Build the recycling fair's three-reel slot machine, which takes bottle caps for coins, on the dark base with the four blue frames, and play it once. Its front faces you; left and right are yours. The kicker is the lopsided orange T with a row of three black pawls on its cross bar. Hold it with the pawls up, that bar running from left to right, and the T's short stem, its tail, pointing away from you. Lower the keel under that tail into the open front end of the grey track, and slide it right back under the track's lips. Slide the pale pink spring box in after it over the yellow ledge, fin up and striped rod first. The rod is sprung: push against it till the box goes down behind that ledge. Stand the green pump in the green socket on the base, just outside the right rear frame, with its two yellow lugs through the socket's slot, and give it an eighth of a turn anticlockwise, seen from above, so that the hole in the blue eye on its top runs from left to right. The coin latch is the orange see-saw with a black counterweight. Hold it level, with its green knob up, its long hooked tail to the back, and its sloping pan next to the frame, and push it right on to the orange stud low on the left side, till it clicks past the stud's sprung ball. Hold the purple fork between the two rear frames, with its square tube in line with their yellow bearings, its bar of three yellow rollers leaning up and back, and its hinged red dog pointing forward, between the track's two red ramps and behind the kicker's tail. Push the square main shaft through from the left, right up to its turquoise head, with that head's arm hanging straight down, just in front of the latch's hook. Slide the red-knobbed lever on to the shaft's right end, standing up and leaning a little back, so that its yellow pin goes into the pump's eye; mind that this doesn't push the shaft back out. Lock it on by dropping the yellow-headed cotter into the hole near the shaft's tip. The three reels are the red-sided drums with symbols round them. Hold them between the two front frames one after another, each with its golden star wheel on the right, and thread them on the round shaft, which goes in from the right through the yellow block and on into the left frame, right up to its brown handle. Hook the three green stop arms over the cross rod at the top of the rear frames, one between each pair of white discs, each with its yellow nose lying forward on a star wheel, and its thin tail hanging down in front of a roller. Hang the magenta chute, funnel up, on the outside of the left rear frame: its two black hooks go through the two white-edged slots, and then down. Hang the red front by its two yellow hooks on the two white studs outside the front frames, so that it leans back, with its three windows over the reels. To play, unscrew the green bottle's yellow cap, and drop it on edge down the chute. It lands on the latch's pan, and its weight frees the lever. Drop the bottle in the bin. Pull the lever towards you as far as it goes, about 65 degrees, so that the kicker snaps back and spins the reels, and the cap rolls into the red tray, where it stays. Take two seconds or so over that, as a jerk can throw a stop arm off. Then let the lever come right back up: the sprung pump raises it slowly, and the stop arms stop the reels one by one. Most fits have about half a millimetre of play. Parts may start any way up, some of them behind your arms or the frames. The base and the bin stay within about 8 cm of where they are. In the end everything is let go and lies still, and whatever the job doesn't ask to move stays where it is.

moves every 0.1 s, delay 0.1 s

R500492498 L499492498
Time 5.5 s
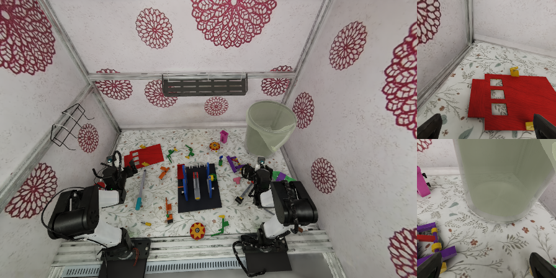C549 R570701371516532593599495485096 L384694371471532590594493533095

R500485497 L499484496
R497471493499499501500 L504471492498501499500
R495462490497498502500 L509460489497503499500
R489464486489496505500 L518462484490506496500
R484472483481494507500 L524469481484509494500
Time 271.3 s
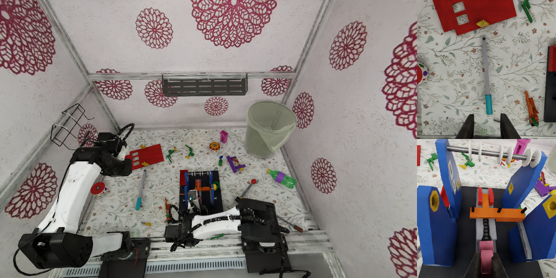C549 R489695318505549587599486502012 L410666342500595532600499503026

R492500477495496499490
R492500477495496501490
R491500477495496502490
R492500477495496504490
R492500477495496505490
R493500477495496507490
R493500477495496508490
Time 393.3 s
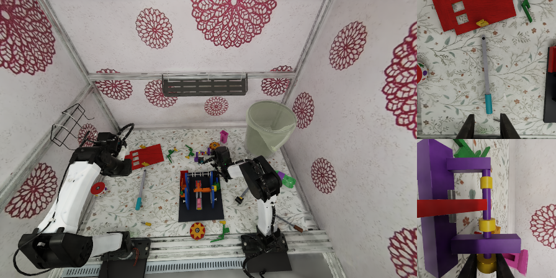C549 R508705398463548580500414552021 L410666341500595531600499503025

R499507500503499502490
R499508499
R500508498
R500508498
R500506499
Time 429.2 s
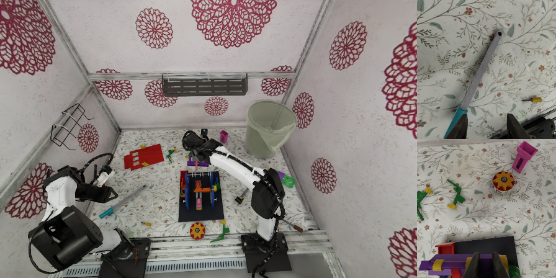C549 R496671370502578562600501496014 L391689324532591526594472480040

L513479514502473485500
L511482512502473485500
L509484510502473484500
L507488508502474484500
L506491507502474484500
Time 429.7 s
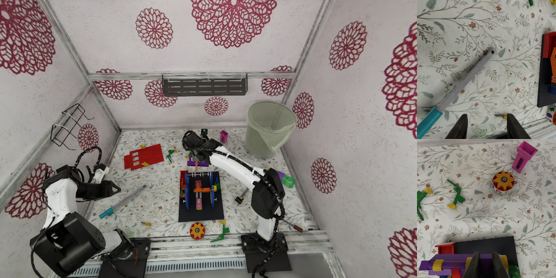C549 R496671370502578562600501496014 L395684327536586536591458508040

L503493506502474485500
L501493506503474485500
L500493506503474485500
L499493505504474485500
L498493505504474486500
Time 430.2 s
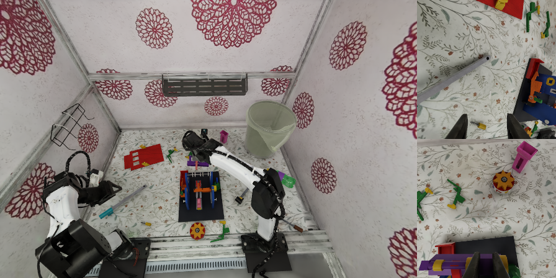C549 R496671370502578562600501496014 L397684327537580547575444535040

L497493505504475486500
L496494504504475486500
L494496503503475486500
L493498501503475486500
L491498500503475486500
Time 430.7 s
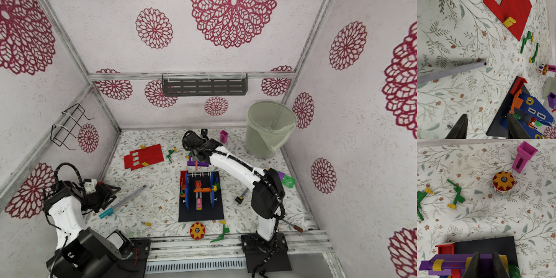C549 R496671370502578562600501496014 L396685325533574559550434556040

L489500498504475487500
L487501496504476487500
L485503493504476487500
L484504492504477487500
L482507489504477488500
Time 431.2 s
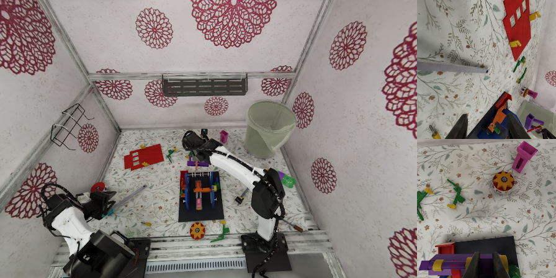C549 R496671370502578562600501496014 L392688320522569569512428568040

L481509487504478488500
L478512483504478489500
L477514481503479489500
L477516479503481490500
L479516480503485491500
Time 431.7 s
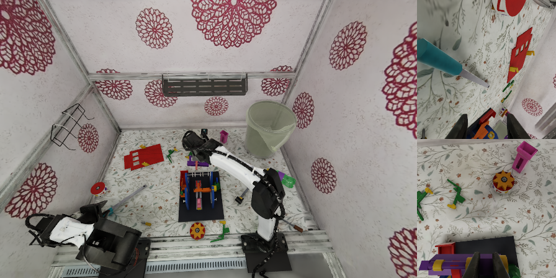C549 R496671370502578562600501496014 L384694312510566574480428567040

L482514483504488494500
L485510487504492497500
L488507490503494499500
L488504492503496501500
L490504494503497501500
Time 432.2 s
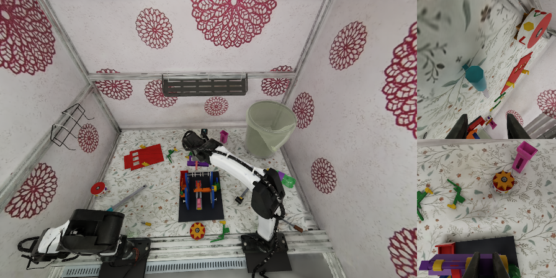C549 R496671370502578562600501496014 L378701304504565576459432561040

L491503495503497501500
L493502496503498501500
L493502496502498501500
L493502496502497500500
L493502496502497500500
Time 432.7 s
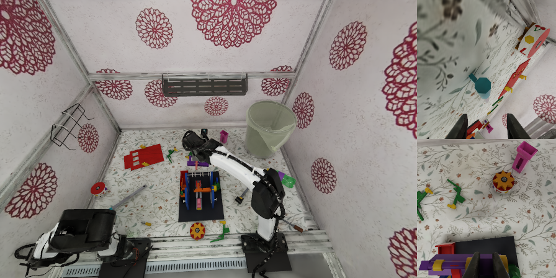C549 R496671370502578562600501496014 L375703302502565576456432558040

L495500497
L496499499
L498498500
L498498501
L498498501
L498498501
L498498501
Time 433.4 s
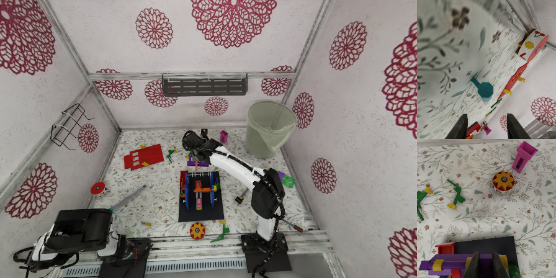C549 R496671370502578562600501496014 L374704301500564577454432557040

L498497501
L499497500
L499498500
hold
hold
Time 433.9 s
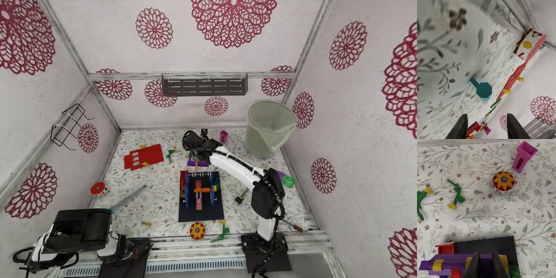C549 R496671370502578562600501496014 L374704301500563577455431556040

hold
L500503504
L500507508
L500513513500500501500
L501517515
L499517514
L495511509500497501500
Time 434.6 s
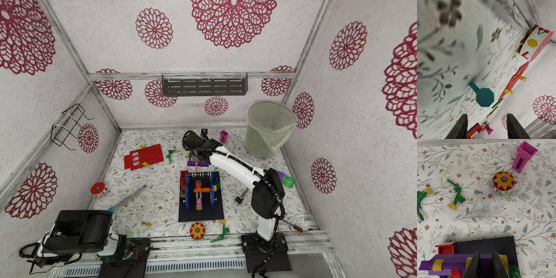C549 R496671370502578562600501496014 L375708305502563578456431557040

L494509508501497502500
L496509507501497501500
L499510508
L499509508
L498509508
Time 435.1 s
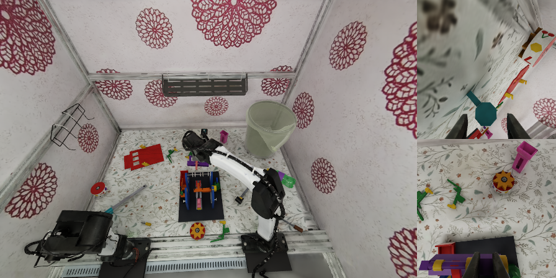C549 R496671370502578562600501496014 L374710308500563578456430556040

L498509508
L499508506
L499506504
L498504502
L499504501
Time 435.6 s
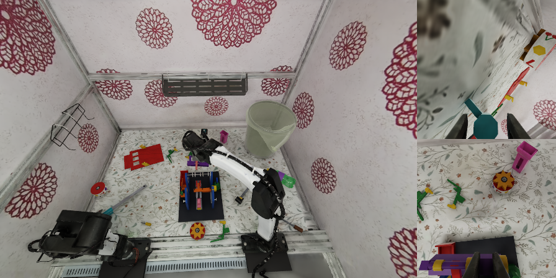C549 R496671370502578562600501496014 L373712310499562578456430556040

L501504501
L501503501
L501503501
hold
hold
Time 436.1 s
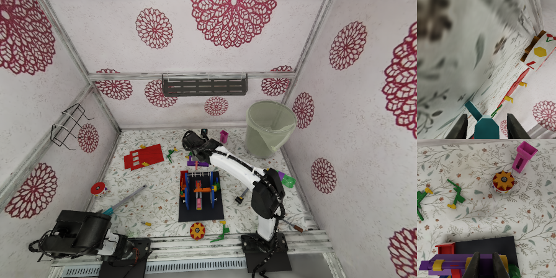C549 R496671370502578562600501496014 L373713310499562578455430555040

L500501500499500500460
L500500500499500500460
L501500500499500500481
L500500499499500500481
L500500499499500500481
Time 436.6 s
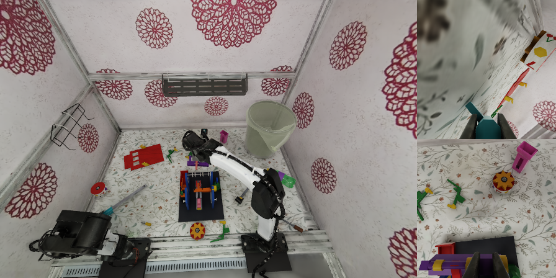C549 R496671370502578562600501496014 L373713310499562578455430555020

L500498498
L499496498
L500487499
L500479500
L499468500
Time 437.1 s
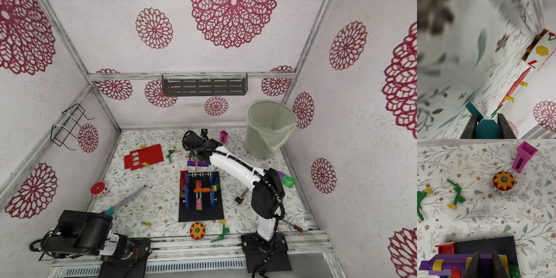C549 R496671370502578562600501496014 L374711310499563578455430556020

L498462500
L500472500
L503485500500500496490
L505495500500500495490
L502496500500500497490
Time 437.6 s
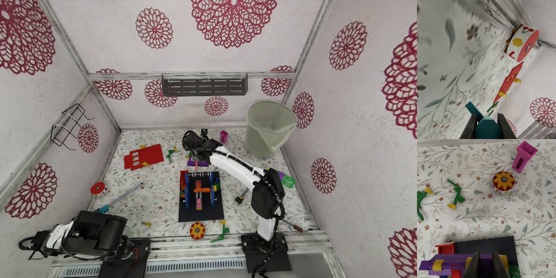C549 R496671370502578562600501496014 L373703310497563578457429556020

L500496501
L499495501
L498495501
L497496500
L498497500
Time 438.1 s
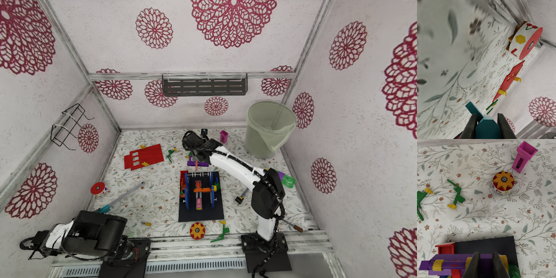C549 R496671370502578562600501496014 L374702310499563578455430556020

hold
hold
hold
hold
R501504501499500500490 L506494507501504500490
R502507501497500500490 L512489514501508499490
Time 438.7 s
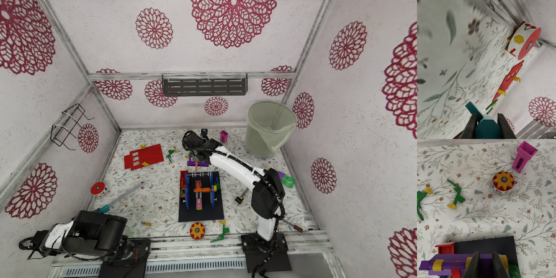C549 R496671370502578562600501496014 L374702310499563578455430556020

R501513501495500500490 L521484523502513498490
R501519502493500500490 L527483527502515497490
R502523503493500500490 L529485527502514495490
R501527502491500499490 L530487529502514494490
R501530502491500499490 L529489530502514494490
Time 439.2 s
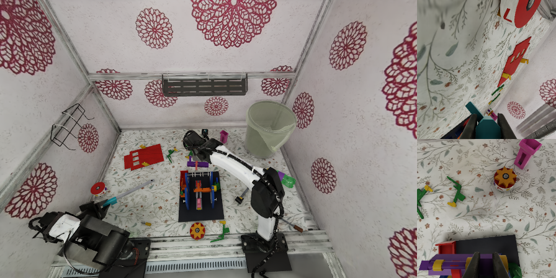C549 R496674371500581559600503496014 L384696321518563576468431565020

R501529501491500499490 L525491529503513495490
R501523501493500499490 L523492531504513496490
R501517500495500499490 L523493533504514496490
R501514500496500498490 L522493533505513497490
R502513500496500498490 L521494535506513497490
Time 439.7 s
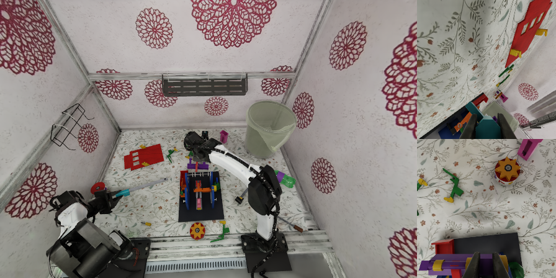C549 R496678371500584555600503496014 L396696330537562569478433571020

R502513500496500498490 L521496535506513497490
R502512500496500498490 L521496535507514497490
R502510500497500498490 L513494526507509498490
R502506499 L509495523507507498490
R501502499 L509497521507507498490
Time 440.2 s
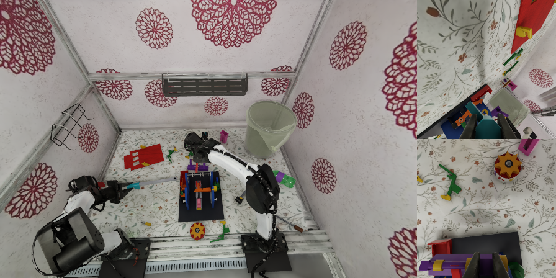C549 R496681371501585552600501496014 L404697341551560562489433574020

L510499521507507498490
L511499519507507498490
L509497516507506498490
L507496515506505498490
L506496514506505498490
